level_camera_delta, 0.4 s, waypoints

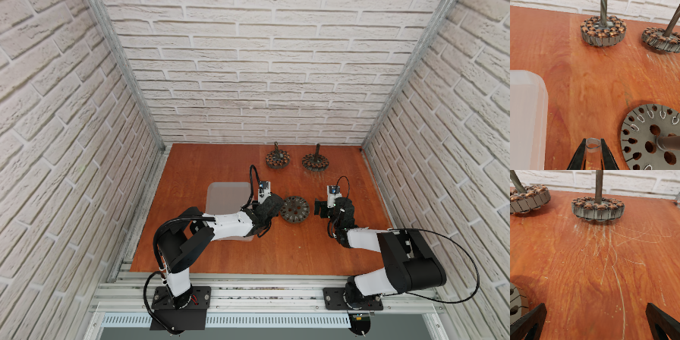R 333 811 487, 2 46 89, 100 -8 2, 92. L 66 784 470, 18 55 82, 98 -16 -11, 12. Camera 886, 1 78 63, 100 -2 0

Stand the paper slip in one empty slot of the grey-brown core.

R500500500 L554487509525501492497
